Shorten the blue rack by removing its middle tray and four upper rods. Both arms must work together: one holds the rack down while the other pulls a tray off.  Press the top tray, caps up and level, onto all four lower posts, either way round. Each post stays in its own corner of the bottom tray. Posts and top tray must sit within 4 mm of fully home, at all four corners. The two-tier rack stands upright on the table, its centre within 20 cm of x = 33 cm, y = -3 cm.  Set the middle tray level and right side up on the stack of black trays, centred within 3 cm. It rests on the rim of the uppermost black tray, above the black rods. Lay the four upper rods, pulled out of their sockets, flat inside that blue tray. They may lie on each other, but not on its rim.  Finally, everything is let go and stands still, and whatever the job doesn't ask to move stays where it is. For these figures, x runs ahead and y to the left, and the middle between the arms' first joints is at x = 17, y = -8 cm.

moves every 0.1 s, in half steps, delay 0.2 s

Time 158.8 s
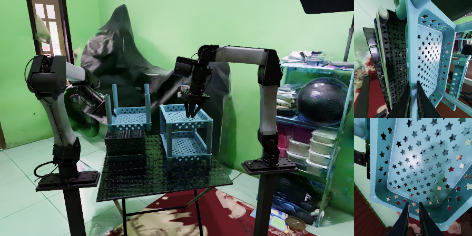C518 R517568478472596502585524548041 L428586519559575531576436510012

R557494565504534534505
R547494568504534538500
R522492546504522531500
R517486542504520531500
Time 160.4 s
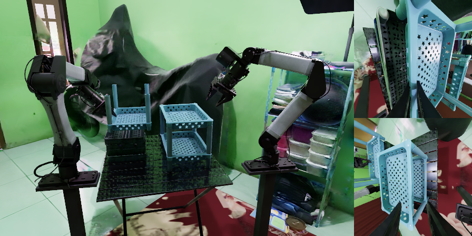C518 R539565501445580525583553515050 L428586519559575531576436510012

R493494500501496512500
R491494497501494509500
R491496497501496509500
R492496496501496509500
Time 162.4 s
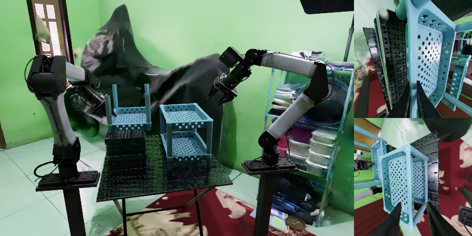C518 R540564502442577525581557514050 L428586519559575531576436510012

R496498498
R496498498
R495496496
R484472509516494506500 L502460499
R476446521532490507500 L505420497
R466422531547486509500 L507388495
R461404539556484510500 L509384489
R463404542558486511500 L526406467488502501490
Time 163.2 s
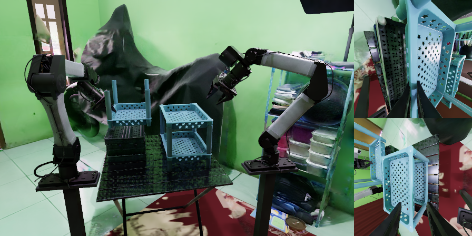C518 R538561504440574530580556522050 L428574521559573535576435507012

R463406545560488510500 L544428455484506501490
R459414543559488508500 L562464445482508502490
R455420541559488508500 L566488445485508503490
R462434533547490509500 L549506459488502504490
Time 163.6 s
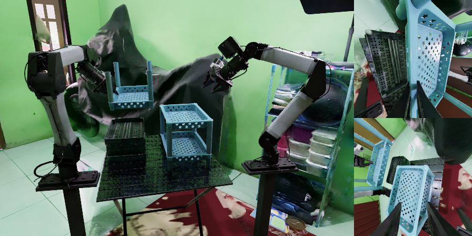C518 R533549509436564543576549542050 L436557517562572532575434502012

R457440532546490510500 L547506463493502505490
R449442532548490510500 L553504464498502504490
R453450527541490510500 L544506472
R449458528541490510500 L549506476501502502490
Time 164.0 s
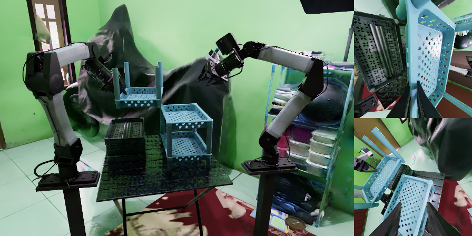C518 R527543515433553551573539556050 L446558510563574523576435502012

R450466527541490510500 L546504483504500502490
R448470526540492509500 L546504485506500501490
R461472517530494508500 L533504492
R464468515527494511500 L523502499506496501490
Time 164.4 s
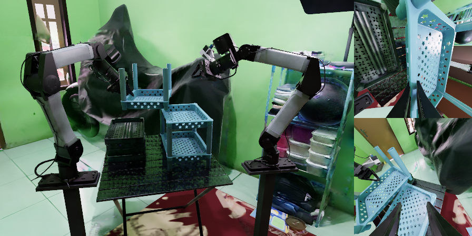C518 R520541519429543556570529565050 L456558503563575519577436498012

R469470512524494510500 L520500501507496500490
R471476510523494509500 L522500500507498500490
R472482509520496508500 L523500499507500500490
R476484507517496508500 L518502502507498500490
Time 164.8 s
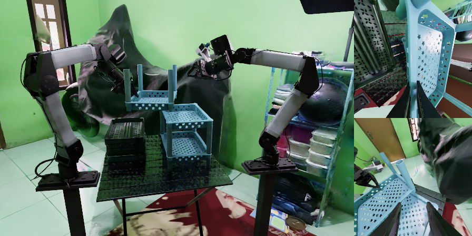C518 R516538521427536558567523570050 L460558501563575518577436497012

R478482508516496509500 L517502503506498501490
R479482505516496509500 L515502504506498501490
R480484506515496507500 L515504504506498501490
R482486505513498508500 L515502507507498500490
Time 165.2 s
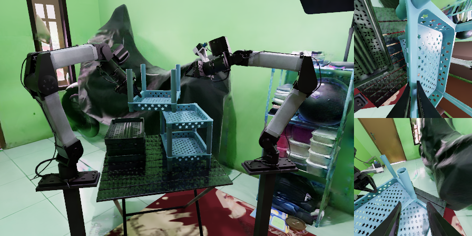C518 R514538522425532559566519573050 L463558499564575517577436496012

R485488503510498508500 L511502512507496500490
R491488501507498507500 L506504513507496500490
R493488500505500507500 L505504514506496501490
R494490499505500507500 L502504513506496501490
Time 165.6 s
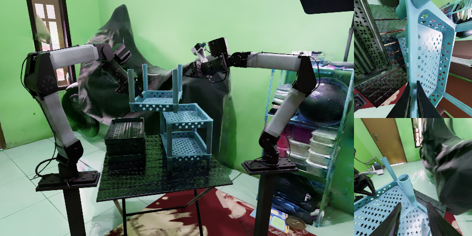C518 R512537523425529559565516575050 L464558499564575517577436496012

R494490499503500505500 L504504512
R494490499503500505500 L502504513506498501490
R494490499502500506500 L504504512
R494490499502500506500 L504504512
R494490499502500506500 L504504512
R496490498503500508500 L504504512
R496490498503500508500 L504504512
R496490498502500506500 L502504511
R496492498 L501504509
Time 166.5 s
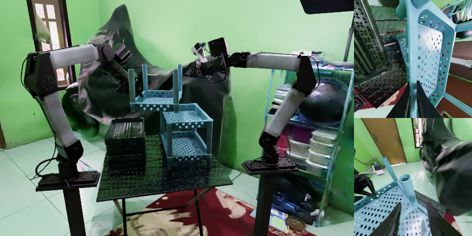C518 R512537524425528560565516574050 L464558499564575518577436496012

R498492497 L501506504
R498492497 L499506503
R498492497 L498506501
R498492497 L498506501
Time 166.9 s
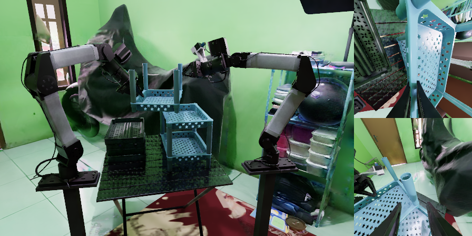C518 R512537524425528560565516574050 L465558500564575519577436495012

R498492497 L500506500
R498492497 L500506500
R498494497 L498504501
R499496498 L498504501
L498504501
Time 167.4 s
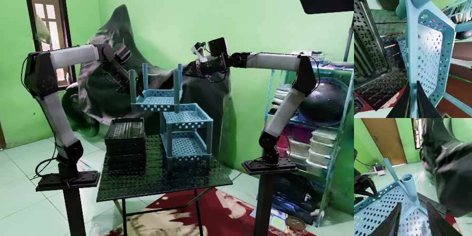C518 R511536523424527560565516575050 L465558500564575519577436495012

L498504501
L498504501
L498504501
hold
hold
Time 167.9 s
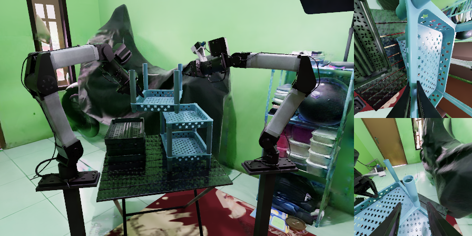C518 R511536523424526560564516575050 L465558500563575519577436495012

hold
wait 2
R487502509517500503500
R475506520533502506500
R464508529546504507500
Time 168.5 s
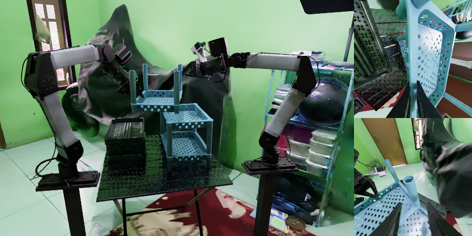C518 R511536523424525560564516575050 L465559500563575519577436495012

R459494533556504510500
R459478533544504511500
R466468528531502510500
R479462519518500509500
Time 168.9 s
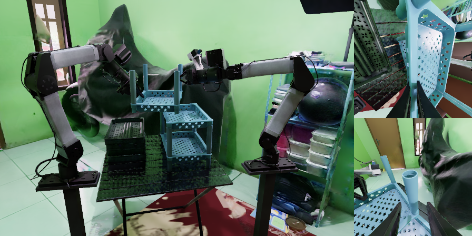C518 R505543527424513564565502576050 L465559500563575519577436495012

R490470514512500506500
R495476511508500504460
R496482508507500503460
R495486506506500501469
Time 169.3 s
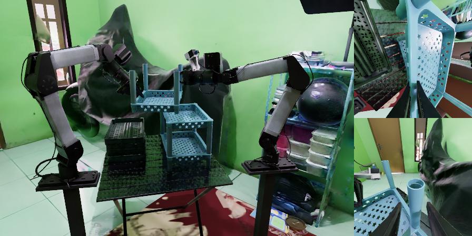C518 R503540529424506565565500576031 L465559500563575519577436495012

R495488506504500499482
R495488506503500501482
R496488508503500501482
R495484518489500502490
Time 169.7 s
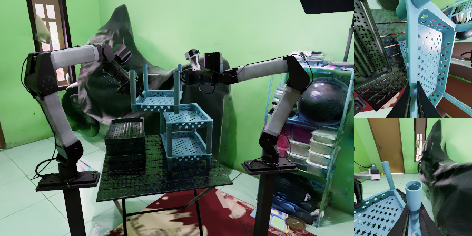C518 R503539529424506565565499576019 L465559500563575519577436495012

R497480527475498503490
R497476534461498503490
R498476536452496504490 L499502496
R497484531446494506490 L498506489
R499488530441496509490 L495508489495502503490
